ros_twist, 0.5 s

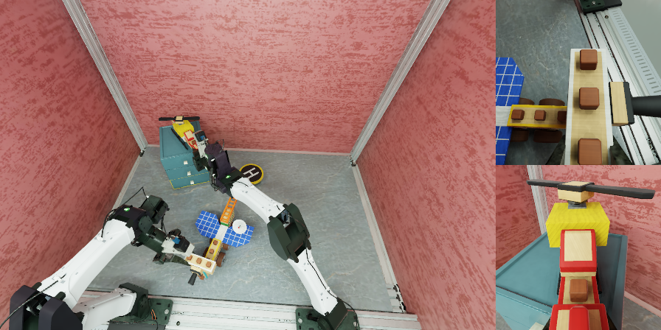R 516 181 260, 75 64 -17, 64 -76 -1, 31. L 127 143 174, -21 -74 -64, -96 27 1, 31. Camera -78 -48 896, 63 3 -77, 6 -100 1

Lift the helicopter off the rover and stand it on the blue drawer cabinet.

right_twist: {linear: {x: 0.000, y: 0.002, z: 0.002}, angular: {x: 0.00, y: 0.00, z: 0.00}}
right_gripper: {position: 0.000}
left_twist: {linear: {x: 0.000, y: 0.000, z: 0.000}, angular: {x: 0.00, y: 0.00, z: 0.00}}
left_gripper: {position: 0.000}
